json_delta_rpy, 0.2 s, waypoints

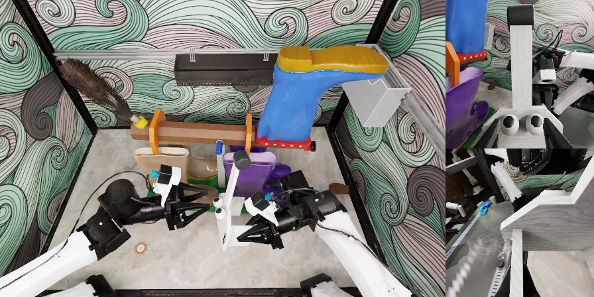R 111 -94 262, -24 94 -26, 95 16 -28, 8. L 172 -2 338, 17 -99 1, -95 -16 26, 47. Camera -127 -56 888, 64 1 -77, 0 -100 -1

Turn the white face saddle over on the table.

{"right": {"position": {"x": -0.3, "y": -0.1, "z": -0.1}, "rotation": {"roll": -0.1, "pitch": 0.2, "yaw": 0.0}, "grip": 0.00}, "left": {"position": {"x": -0.4, "y": -2.4, "z": 0.3}, "rotation": {"roll": 0.0, "pitch": 0.1, "yaw": -0.4}, "grip": 0.51}}
